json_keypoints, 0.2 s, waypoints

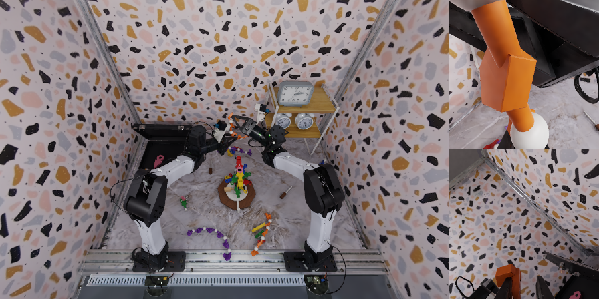R 472 7 360, 46 83 33, 69 -10 -72, 21. L 447 5 265, 47 -88 -10, -88 -47 0, 15. Camera -129 62 879, 64 -2 -77, 0 -100 2
{"right": {"points": [417.1, -92.5, 320.9, 458.1, 8.7, 374.5, 486.1, 4.6, 345.5]}, "left": {"points": [390.9, 110.4, 276.1, 431.8, -3.2, 264.6, 462.7, 13.3, 264.6]}}

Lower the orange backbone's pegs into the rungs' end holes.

{"right": {"points": [408.0, -102.8, 319.7, 450.2, -1.8, 373.1, 478.5, -6.5, 343.8]}, "left": {"points": [389.6, 109.2, 276.6, 438.1, -0.5, 265.5, 455.6, 9.1, 264.9]}}
